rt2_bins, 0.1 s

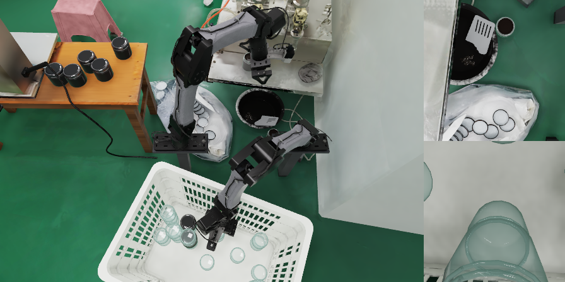R -282 82 117, -16 6 -99, 34 94 0, 84. L 217 -76 481, -1 -26 -97, -100 0 1, 91. Camera -492 109 1302, 46 0 -89, 0 -100 0

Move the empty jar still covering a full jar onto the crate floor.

0 127 130 138 130 130 128 21 128 128 128 128 128 128 0
